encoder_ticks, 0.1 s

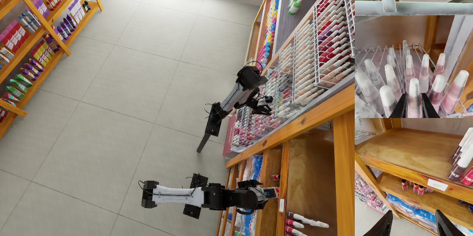R joints 15 31 37 -32 -9 -5, 232 -140 252, 82 38 -42, 42 -91 0, 59. L joints 47 106 8 78 55 14, 294 342 83, 97 -16 -19, -16 -99 1, 23. Camera -101 -240 1019, -12 37 -92, 95 30 0
2219,2395,2467,1688,1948,1996,59,2584,3249,2144,2940,2670,2213,23

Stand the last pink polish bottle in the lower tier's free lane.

2219,2395,2467,1688,1948,1996,60,2585,3238,2145,2930,2678,2216,22
